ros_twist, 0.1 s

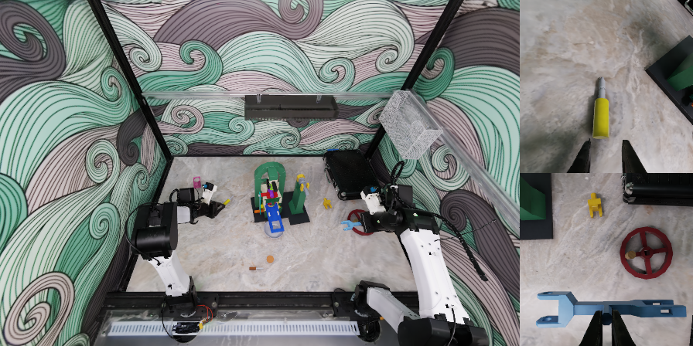R 235 -320 192, 46 6 -88, 14 -99 0, 10. L 397 237 32, 54 -61 -58, -50 -79 37, 28. Camera -126 57 887, 64 0 -76, 0 -100 0

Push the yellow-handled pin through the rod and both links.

right_twist: {linear: {x: 0.000, y: 0.000, z: 0.000}, angular: {x: 0.00, y: 0.00, z: 0.00}}
right_gripper: {position: 0.000}
left_twist: {linear: {x: 0.010, y: -0.012, z: -0.018}, angular: {x: 0.05, y: -0.06, z: -0.01}}
left_gripper: {position: 0.027}
